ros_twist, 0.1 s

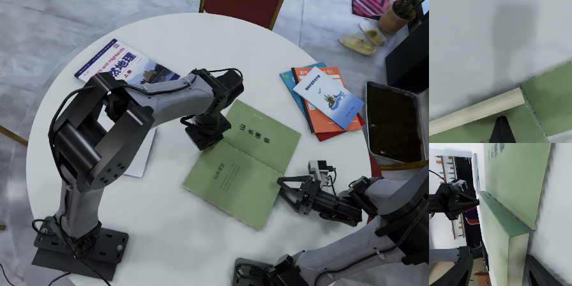R 235 -225 36, 29 89 -35, -10 -33 -94, 61. L 306 -10 40, -5 -23 -97, 72 -69 12, 0. Camera -6 21 717, 42 -5 -90, 19 -97 15

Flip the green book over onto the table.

right_twist: {linear: {x: 0.006, y: 0.039, z: 0.048}, angular: {x: 0.02, y: 0.01, z: -0.03}}
right_gripper: {position: 0.062}
left_twist: {linear: {x: 0.000, y: 0.000, z: 0.000}, angular: {x: 0.00, y: 0.00, z: 0.00}}
left_gripper: {position: 0.000}
